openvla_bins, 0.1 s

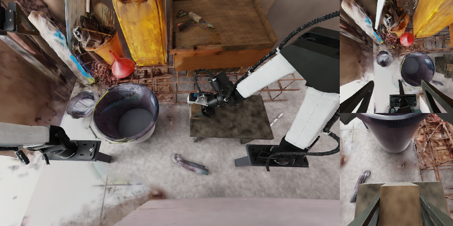R 135 -18 690, -59 31 75, 5 -91 41, 71. L -431 -233 383, 3 -5 100, 100 3 -3, 94. Camera 872, -1 -43 -90

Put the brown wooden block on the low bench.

128 129 129 128 129 128 155 128 128 128 128 128 128 255
